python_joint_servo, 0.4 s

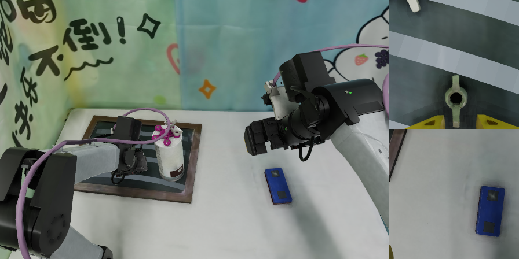R joints 18 71 82 -73 1 1, 262 -147 261, 44 13 -89, 29 -96 0, 90. L joints -6 86 39 -16 -11 -20, 321 228 33, 46 14 -88, 29 -96 0, 21. Camera -118 -2 726, 65 5 -76, 7 -100 -1
right.servo_j([0.314, 1.237, 1.424, -1.272, 0.011, 0.011])
right.gripper.move(0.090)
left.servo_j([-0.108, 1.502, 0.683, -0.282, -0.191, -0.357])
left.gripper.move(0.021)

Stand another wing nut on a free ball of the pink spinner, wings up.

left.servo_j([-0.094, 1.513, 0.657, -0.247, -0.176, -0.340])
left.gripper.move(0.020)
